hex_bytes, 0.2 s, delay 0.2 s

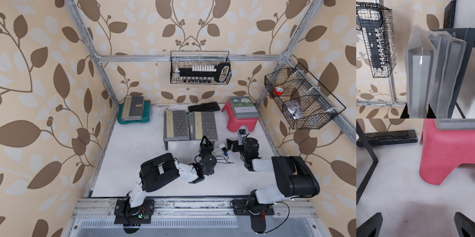R 360 822 492, -8 46 89, 100 0 9, 95. L 139 704 429, 1 0 100, -1 100 0, 14. Camera 887, -1 77 63, 100 1 0

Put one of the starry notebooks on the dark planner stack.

8008008008008008000008027E57FC8027FD800FFF
